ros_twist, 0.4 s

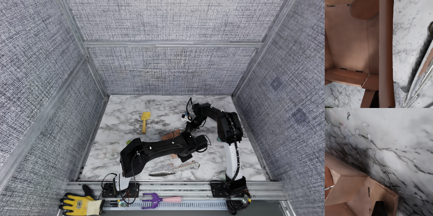R 352 -98 17, -30 56 -77, 38 -67 -64, 0. L 177 -33 95, 25 6 -97, -85 -46 -25, 4. Camera -124 72 881, 64 0 -77, 0 -100 0

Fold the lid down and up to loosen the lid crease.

right_twist: {linear: {x: 0.000, y: 0.000, z: 0.000}, angular: {x: 0.00, y: 0.00, z: 0.00}}
right_gripper: {position: 0.000}
left_twist: {linear: {x: -0.002, y: 0.000, z: -0.001}, angular: {x: 0.00, y: 0.01, z: 0.00}}
left_gripper: {position: 0.000}
